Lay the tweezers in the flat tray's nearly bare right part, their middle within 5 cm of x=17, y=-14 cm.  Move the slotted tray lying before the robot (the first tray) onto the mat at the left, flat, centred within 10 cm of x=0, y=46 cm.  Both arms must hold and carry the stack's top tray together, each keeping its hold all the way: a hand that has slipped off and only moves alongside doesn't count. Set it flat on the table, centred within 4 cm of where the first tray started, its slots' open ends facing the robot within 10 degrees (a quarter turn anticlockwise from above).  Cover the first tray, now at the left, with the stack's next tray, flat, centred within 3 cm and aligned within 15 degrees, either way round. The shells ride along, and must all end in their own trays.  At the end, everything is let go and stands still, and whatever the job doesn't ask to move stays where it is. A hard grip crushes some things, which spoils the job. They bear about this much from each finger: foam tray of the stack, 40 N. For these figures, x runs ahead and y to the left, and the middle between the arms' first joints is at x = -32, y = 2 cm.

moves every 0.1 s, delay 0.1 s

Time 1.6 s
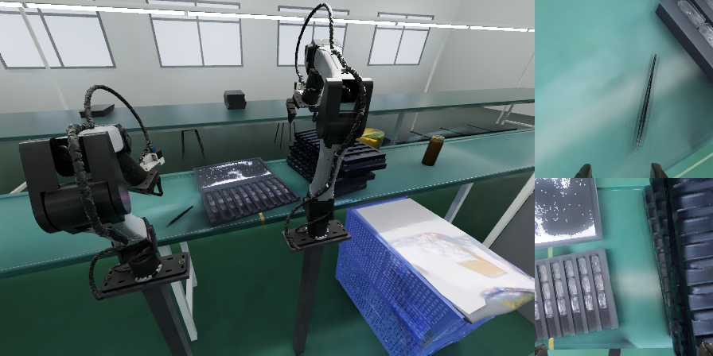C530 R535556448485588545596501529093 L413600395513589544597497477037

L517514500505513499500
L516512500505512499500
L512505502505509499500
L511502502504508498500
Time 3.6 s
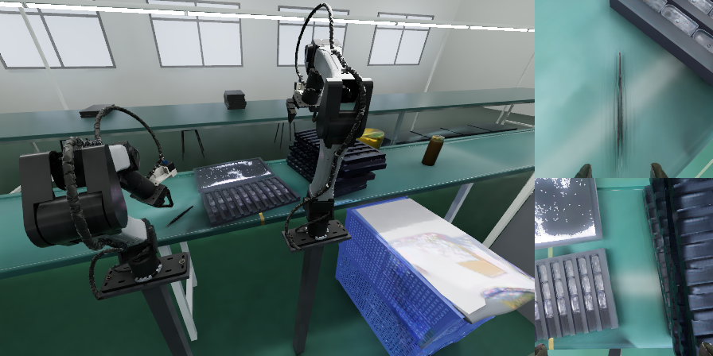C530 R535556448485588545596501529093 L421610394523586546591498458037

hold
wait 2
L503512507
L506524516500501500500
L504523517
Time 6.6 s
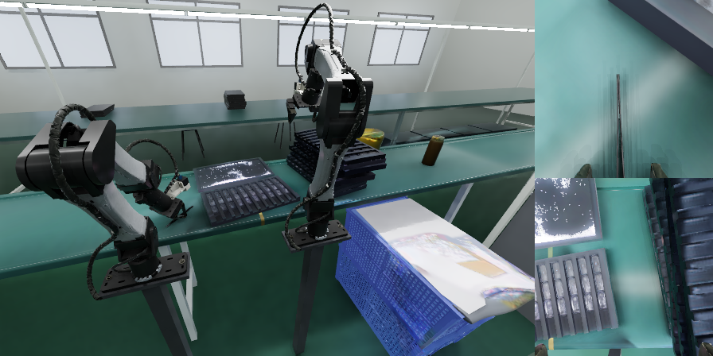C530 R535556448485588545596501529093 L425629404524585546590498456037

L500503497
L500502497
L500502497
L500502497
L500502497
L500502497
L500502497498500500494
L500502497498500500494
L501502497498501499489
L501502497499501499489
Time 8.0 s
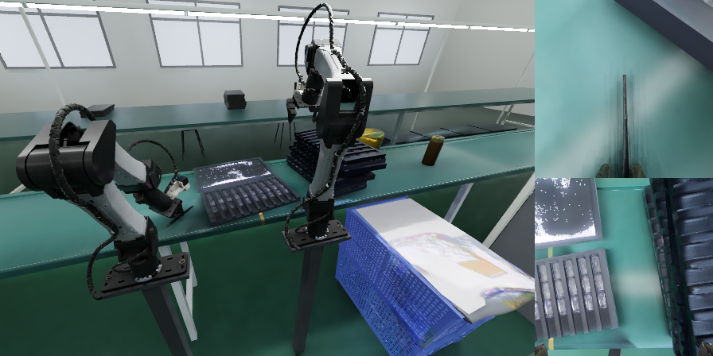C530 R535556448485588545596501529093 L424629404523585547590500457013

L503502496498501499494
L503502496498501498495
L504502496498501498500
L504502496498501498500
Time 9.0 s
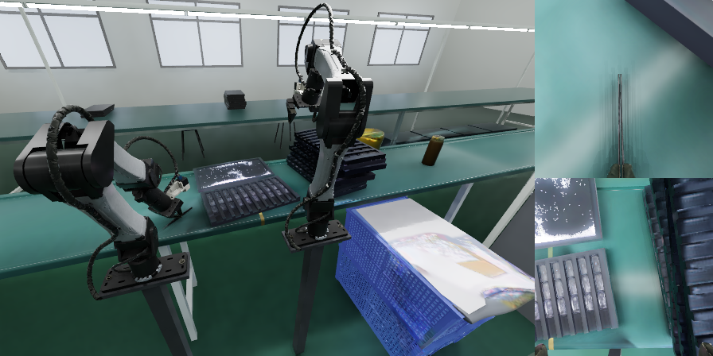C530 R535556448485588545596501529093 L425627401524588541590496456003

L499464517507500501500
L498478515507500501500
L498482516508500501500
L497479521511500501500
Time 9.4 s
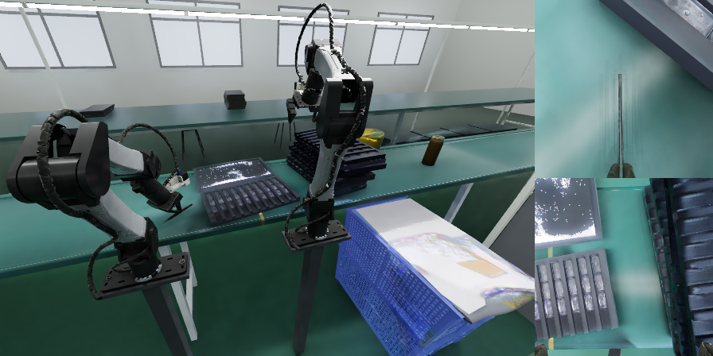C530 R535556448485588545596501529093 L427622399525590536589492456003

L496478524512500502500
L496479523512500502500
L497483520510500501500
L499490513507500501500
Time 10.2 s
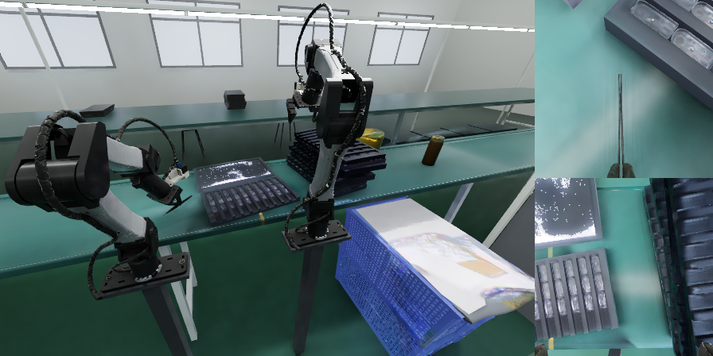C530 R535556448485588545596501529093 L425617405524586545590498456003

hold
L507499508
L512499516500499500500
L518499527
L518500533500495501500
L518500538500494501500
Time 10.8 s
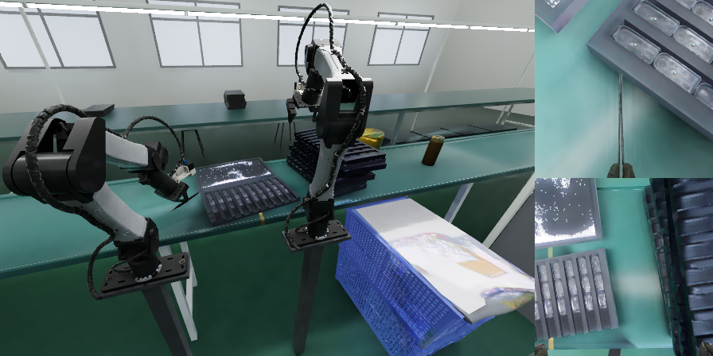C530 R535556448485588545596501529093 L432616410527586544588497453003

L517499540501492502500
L516499541501492502500
L517499541501492502500
L516500540501492502500
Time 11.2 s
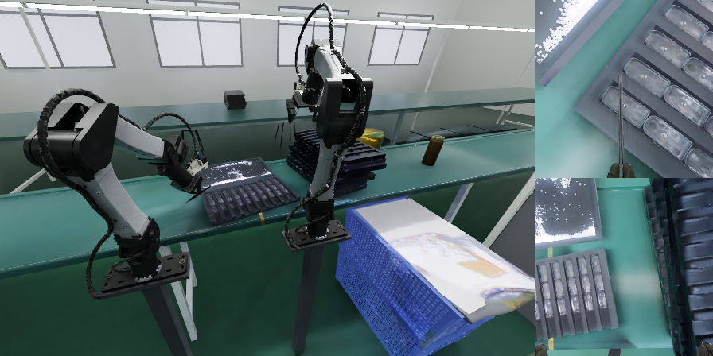C530 R535556448485588545596501529093 L440615421527586544589496454003

L517500540501493502500
L517501539501493503500
L517502539501493503500
L517503538500493503500
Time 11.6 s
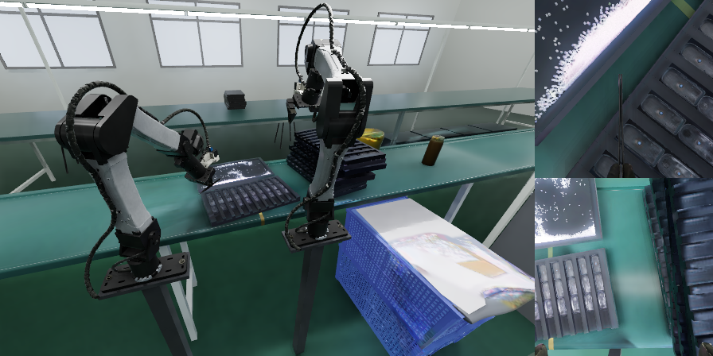C530 R535556448485588545596501529093 L449614434526585546590496456003

L517504538500493503500
L517504537500494503500
L517505536499494503500
L516506535499494503500
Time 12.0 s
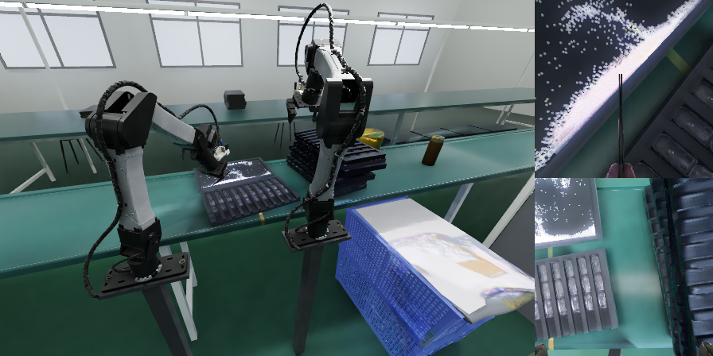C530 R535556448485588545596501529093 L458612447525584548591496459003

L516508534498494503500
L516510532497494504500
L516512531496494504500
L516512530496495505500
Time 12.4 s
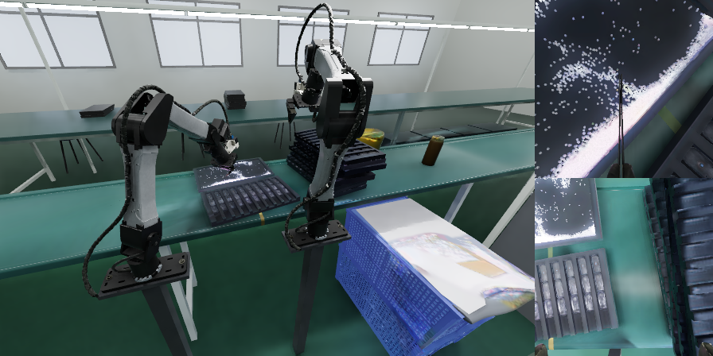C530 R535556448485588545596501529093 L467610460525583550592496461003

L515513530496495505500
L514514530495495505500
L514516530495494505500
L514517529495494505500
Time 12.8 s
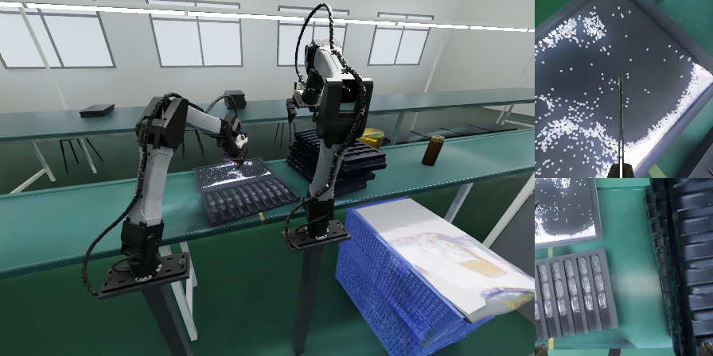C530 R535556448485588545596501529093 L475609472525582552593496462003

L514519527495494506500
L513526526494495506500
L509532522494495506500
L502535514493496506500
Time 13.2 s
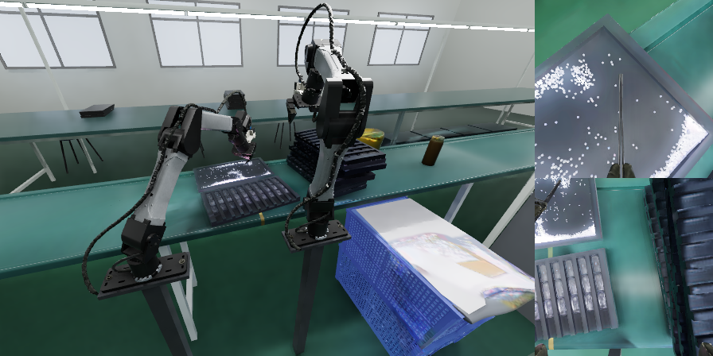C530 R535556448485588545596501529093 L484608484524581553593495464003

L496539507493496507500
L494537504494496507500
L494535504496497506500
L494533504496497505500
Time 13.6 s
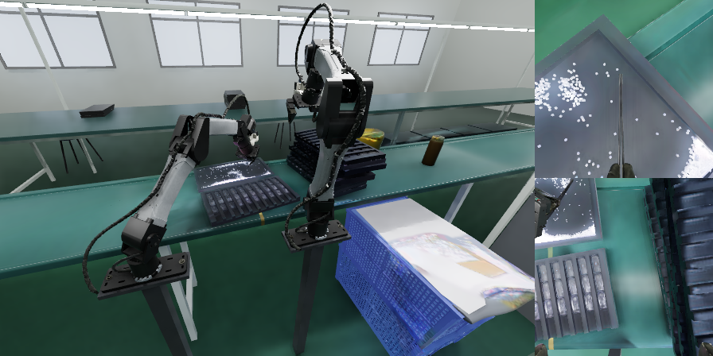C530 R535556448485588545596501529093 L486614488523583551594495466003

L495530504497498505500
L495525504498498505500
L494524503498498505500
L494524503498498505500
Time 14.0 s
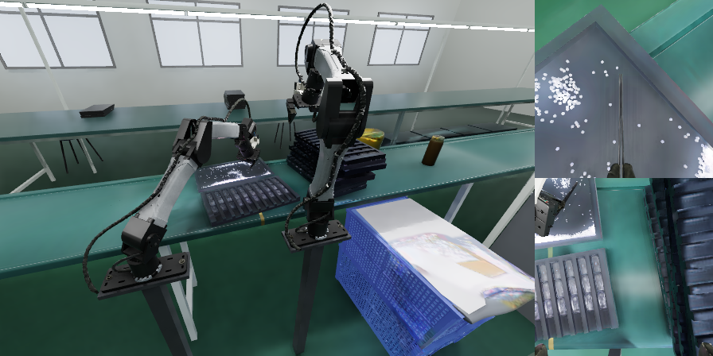C530 R535556448485588545596501529093 L487618489522584550594495466003

L494526504498498505500
L494528503498498505500
L493526502498498505500
L493523502498498505500
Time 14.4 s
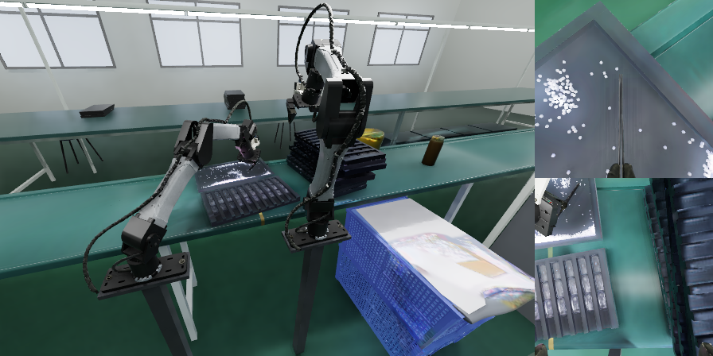C530 R535556448485588545596501529093 L487620490522584550594496466003

L494520502499498504500
L493519502499498504500
L493519501499498504500
L493519501499498504500
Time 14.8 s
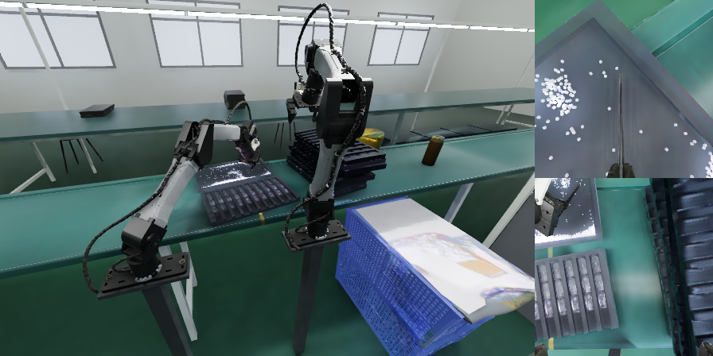C530 R535556448485588545596501529093 L487620490522584550594496466003

L493519500498498504500
L494517499498498504500
L496512498498499503500
L497504498
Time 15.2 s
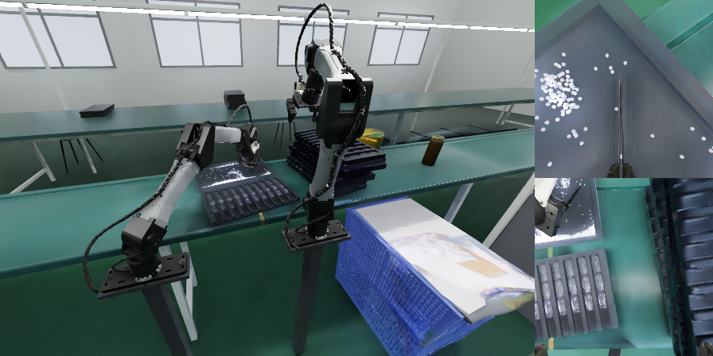C530 R535556448485588545596501529093 L486624491519585550595498468003

L498501498
L499501498
L498501498
L498501499
L498501499
L499501499
L499501499
L499501499
L499501498
L499501499
L499500499500500500540
L500499500500500500540
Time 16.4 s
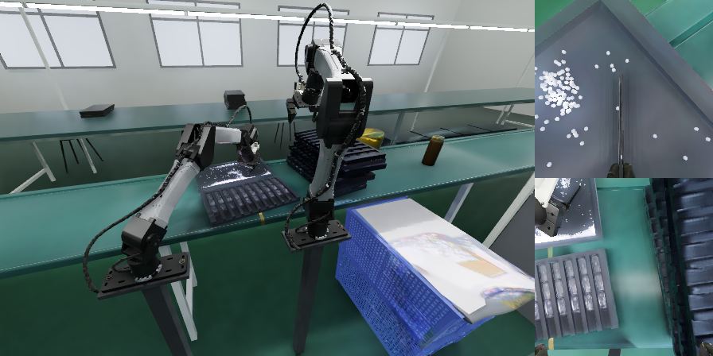C530 R535556448485588545596501529093 L486625491518585550595499468011

L501496500500500500540
L501493499500500500540
L500490500500500500540
L498487501500500500524
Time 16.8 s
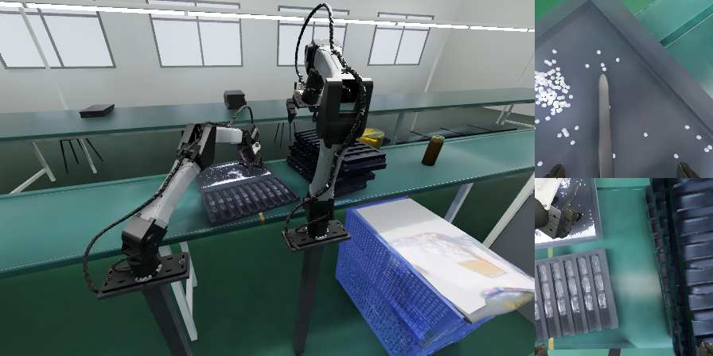C530 R535556448485588545596501529093 L487625490518585550594499467077

L498480502500500499508
L500474503
L498461496502499498500
L496453487502498498500
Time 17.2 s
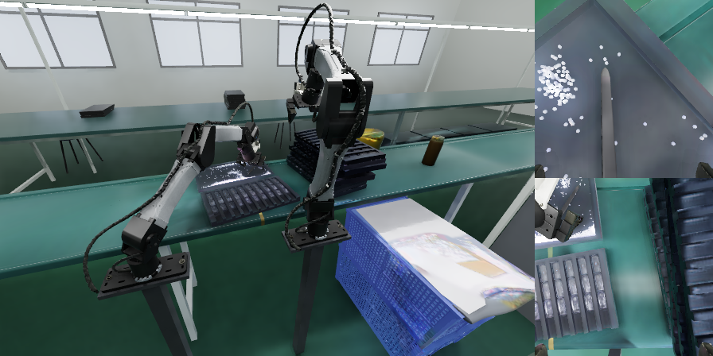C530 R535556448485588545596501529093 L487622489517586548594500467092

L493456473501494498500
L494450465504491496500
L495450467506489495500
L502455470508489494500
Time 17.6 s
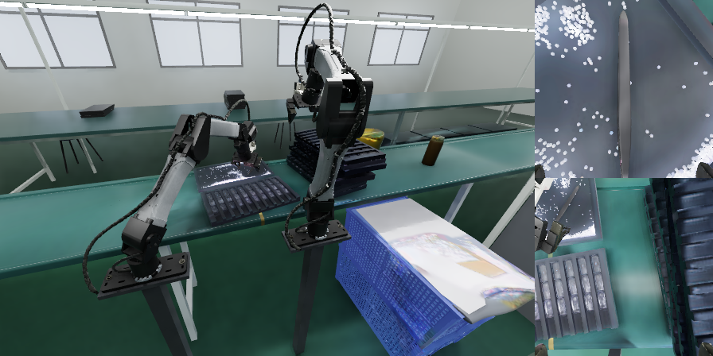C530 R535556448485588545596501529093 L481620477510590542596502473092

L504462472509488494500
L502471471507487495500
L499472470507486495500
L499470471507485494500
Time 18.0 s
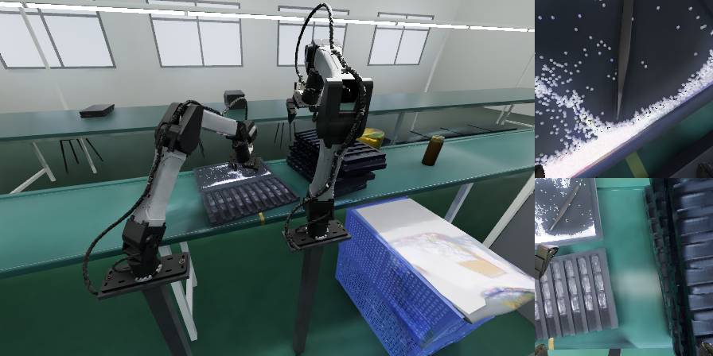C530 R535556448485588545596501529093 L479616464505591542598503483092

L498470471507485494500
L499470470507485494500
L498473468507485495500
L497476467506485495500
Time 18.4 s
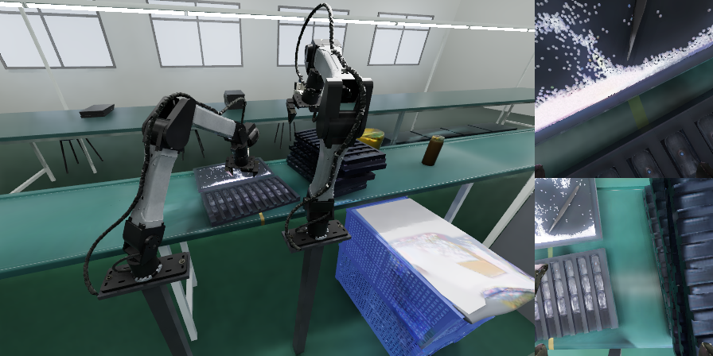C530 R535556448485588545596501529093 L477614451499591542600503496092

L497477466505485495500
L495478464504485495500
L494480463503485496500
L493482461503485497500
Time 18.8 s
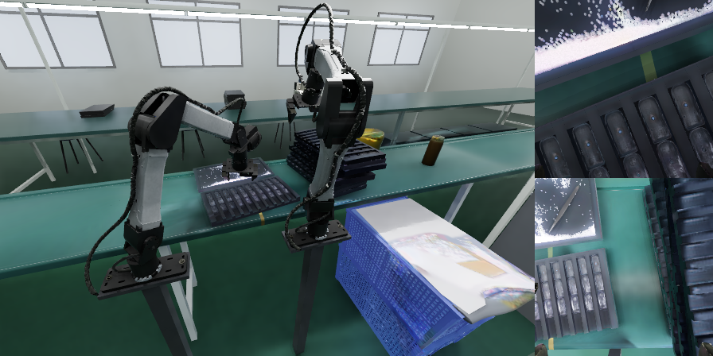C530 R535556448485588545596501529093 L476612438494591542600503508092

L492483460502484497500
L491485460502484497500
L490485459502484497500
L490486459502484498500
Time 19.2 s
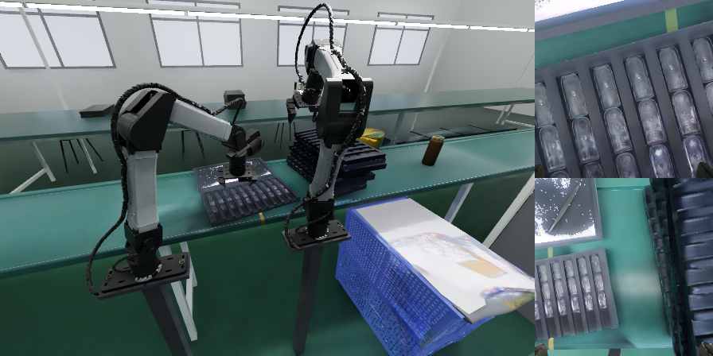C530 R535556448485588545596501529093 L474611425489591540598503520092

L490487461501485498500
L491488472502488498500
L491489476501489498500
L491489479502490498500
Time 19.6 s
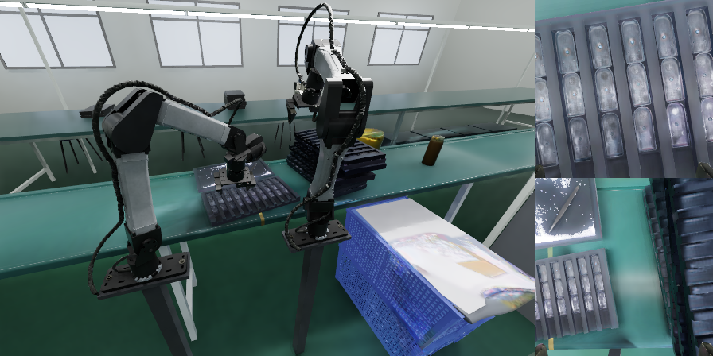C530 R535556448485588545596501529093 L472610414485591538595503531092

L493489480502491499500
L494489481502492499500
L494489485502493499500
L494490487501494499500
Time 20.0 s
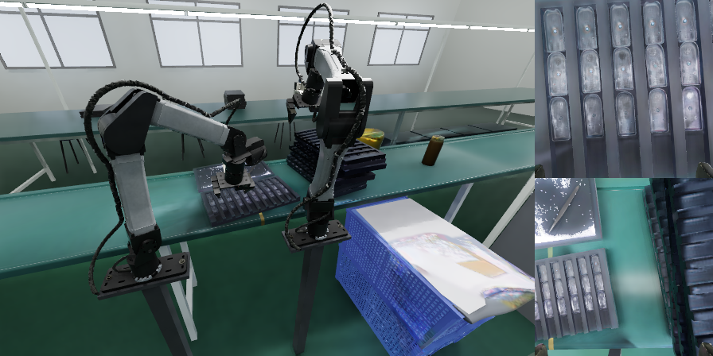C530 R535556448485588545596501529093 L471610408482591536593503537092

L494490488501495499500
L494490488501496499500
L495490488502496499500
L495490489502496499500
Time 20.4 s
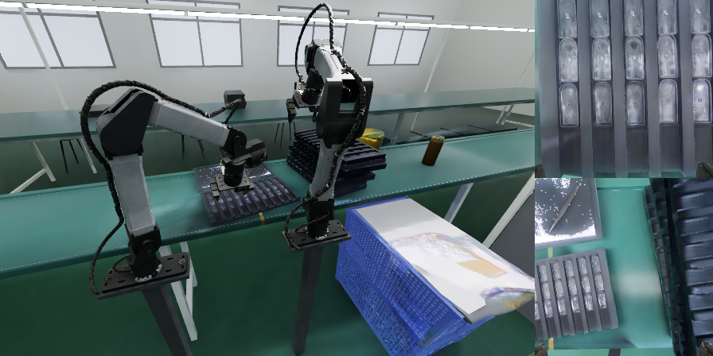C530 R535556448485588545596501529093 L470610405481592535591503541092

L496490492502497499500
L496490495
L496490497
L496490498
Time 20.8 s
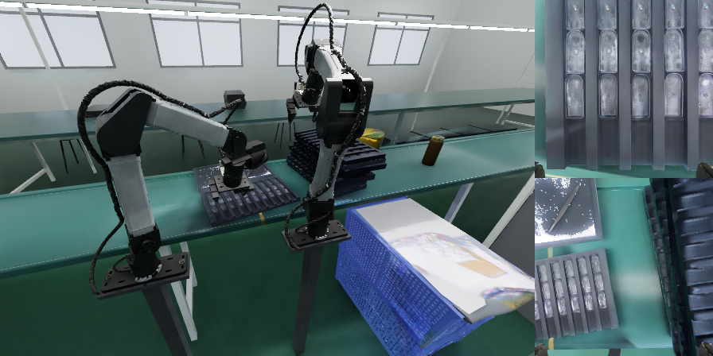C530 R535556448485588545596501529093 L470610403480592535590503543092

L497490498
L497490498
L497492498
L498495499
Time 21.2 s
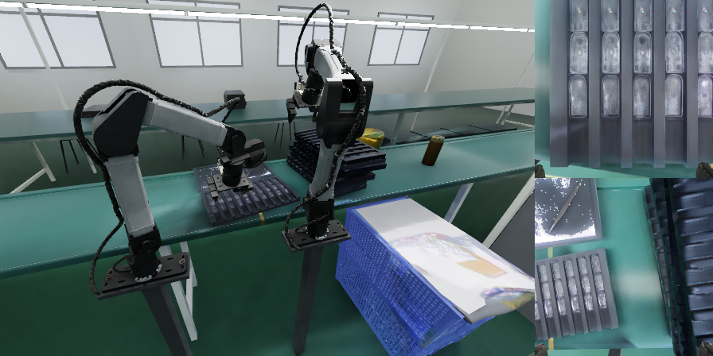C530 R535556448485588545596501529093 L470608403480591536590502544092

hold
hold
hold
hold
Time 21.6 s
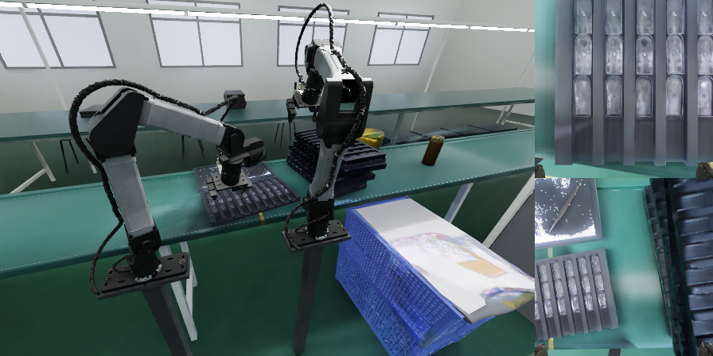C530 R535556448485588545596501529093 L469607403480591536590502544092

hold
L501515501500501499500
L502527502
L502526502
L506525505501502498500
L508525507501502498500
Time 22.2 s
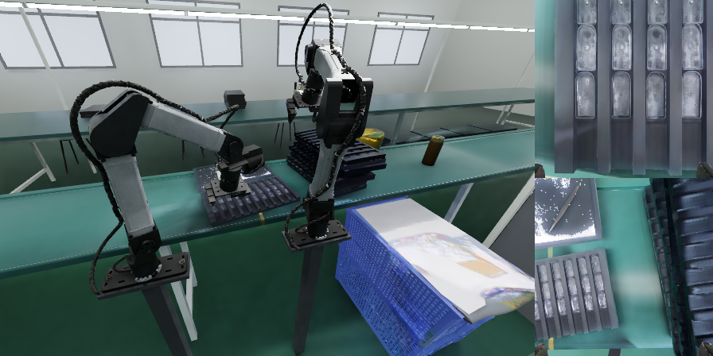C530 R535556448485588545596501529093 L468613402480591536590503544092

L507527506
L506522505
L506518505
L506515505
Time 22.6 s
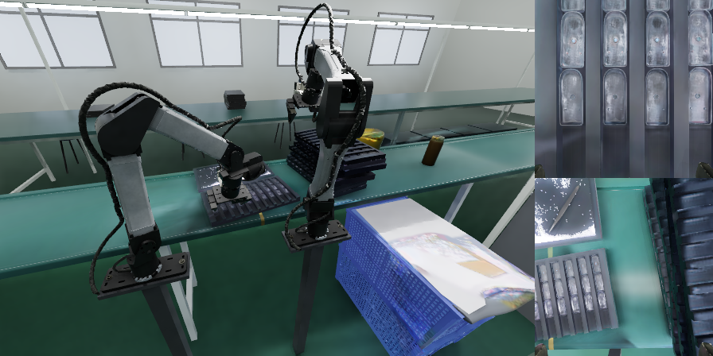C530 R535556448485588545596501529093 L468619402480591536590502544092

L504516504
L503514503
L503513503
L503513503
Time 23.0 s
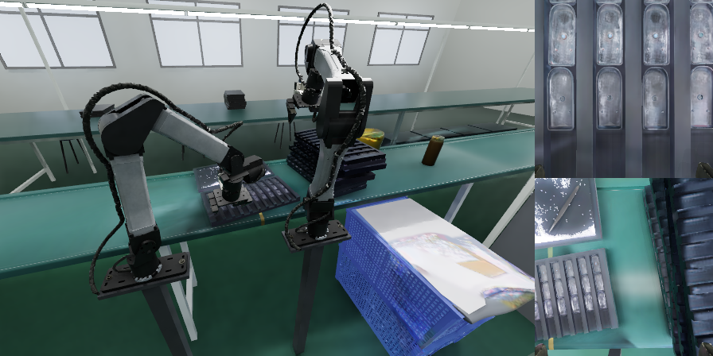C530 R535556448485588545596501529093 L469622402481591537590501544092

L503515502
L502516502
L502512502
L502509502
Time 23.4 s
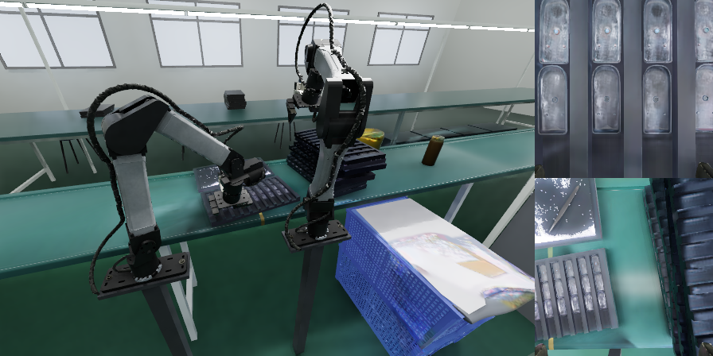C530 R535556448485588545596501529093 L469624403481591537590501544092

L502507502
L502507502
L501506502
L501506501
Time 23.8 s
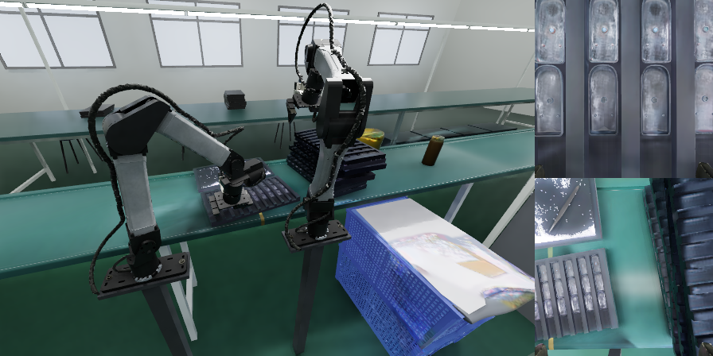C530 R535556448485588545596501529093 L469625403482591537590501543092

L501506501
L501504500
L500502500
hold
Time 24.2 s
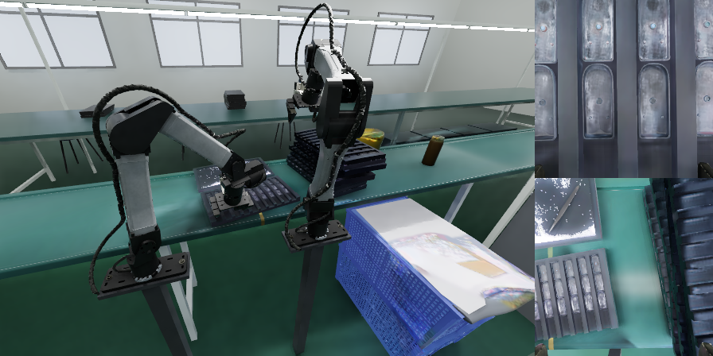C530 R535556448485588545596501529093 L469626403481591537591502542092

hold
L501501499500501499494
L501501499500501499494
L500500499499500499489
L499500498499500500489
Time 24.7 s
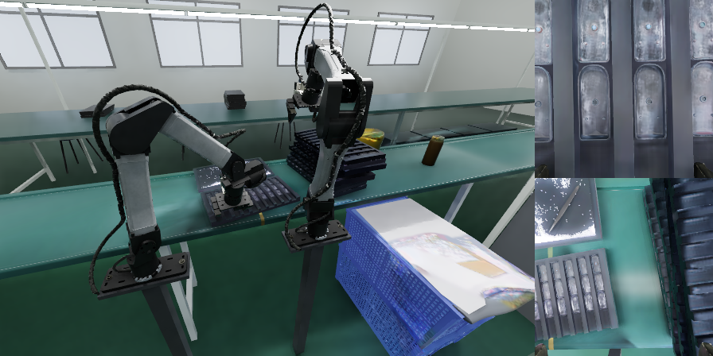C530 R535556448485588545596501529093 L470626403482591538591501542086

L499500498499500500489
L499500498499500500489
L498501497499499500489
L499501497499499500494
